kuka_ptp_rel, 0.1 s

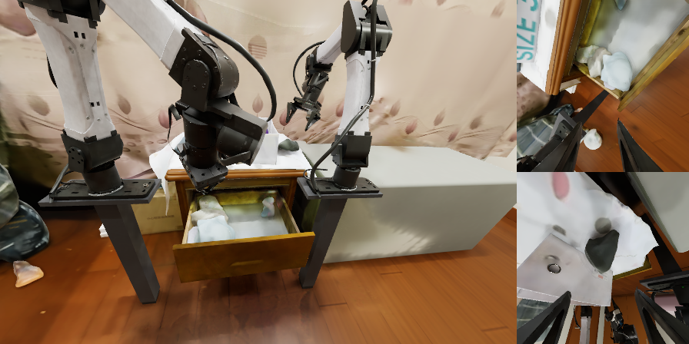R joints -1 108 85 -82 -22 44, 295 -251 370, -22 39 -90, -75 -66 -10, 86. L joints -113 101 62 -69 -18 -56, -40 78 311, 40 13 -91, -77 -49 -40, 45. Camera -410 9 548, 86 -14 -49, -13 -99 7

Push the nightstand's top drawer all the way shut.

R: PTP_REL {A1 -0.05, A2 -0.48, A3 -0.08, A4 0.05, A5 0.11, A6 0.11}
R: GRIP(86.1)
L: PTP_REL {A1 -2.91, A2 7.35, A3 5.35, A4 -0.93, A5 -1.18, A6 1.23}
L: GRIP(35.6)
